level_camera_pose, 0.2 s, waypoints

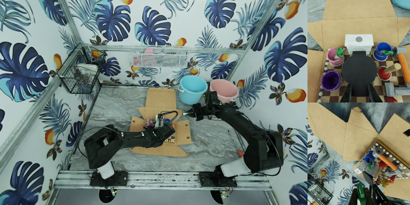R 241 677 485, -58 72 37, 21 58 -79, 10. L 55 749 417, 8 64 76, 99 1 -11, 23. Camera 854, 2 76 64, 100 -3 0
R560669371442572537521558421010 L514687354508564576599501489023

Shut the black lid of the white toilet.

R560669371442572537521558421003 L513692353507567574599502489022
